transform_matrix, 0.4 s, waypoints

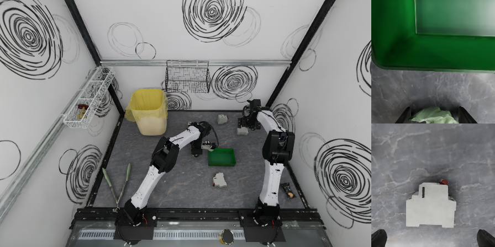R 523 -346 83, 34 -2 -94, -8 -100 0, 93. L 366 -5 13, 0 -1 -100, -100 0 0, 47. Camera -130 64 888, 65 0 -76, 0 -100 0
right matrix: 0.937 -0.079 0.340 0.523 -0.075 -0.997 -0.024 -0.346 0.341 -0.003 -0.940 0.083; gripper: 0.093
left matrix: -0.003 -1.000 0.000 0.366 -1.000 0.003 -0.009 -0.005 0.009 0.000 -1.000 0.013; gripper: 0.047

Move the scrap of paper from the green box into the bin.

right matrix: 0.937 -0.078 0.340 0.523 -0.075 -0.997 -0.023 -0.346 0.340 -0.004 -0.940 0.083
left matrix: 0.213 -0.969 0.124 0.371 -0.967 -0.228 -0.115 0.005 0.140 -0.096 -0.986 0.122; gripper: 0.043
